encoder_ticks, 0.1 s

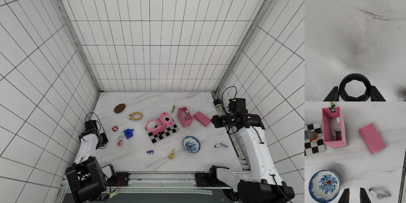R joints -6 65 74 -68 -10 -15, 268 -305 249, 52 12 -85, 20 -98 -1, 17. L joints 25 67 38 -46 -2 -11, 200 406 62, 21 15 -97, 59 -81 1, 43. Camera -119 57 882, 64 1 -76, 0 -100 0
1976,2786,2886,1279,1938,1877,17,2336,2814,2483,1527,2022,1922,43

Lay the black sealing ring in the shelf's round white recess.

1976,2786,2886,1279,1938,1877,16,2232,2786,2525,1464,2002,1853,0
